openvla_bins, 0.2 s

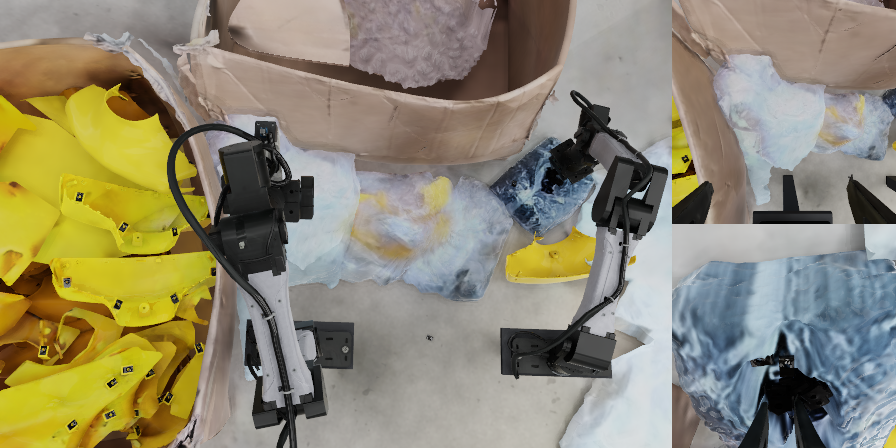R 576 -140 1471, 0 18 98, 52 84 -15, 16. L -102 -61 910, 3 -32 95, 100 3 -2, 92. Camera 1504, 0 -17 -99

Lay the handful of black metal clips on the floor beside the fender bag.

132 111 108 139 130 128 34 128 128 128 128 128 128 255
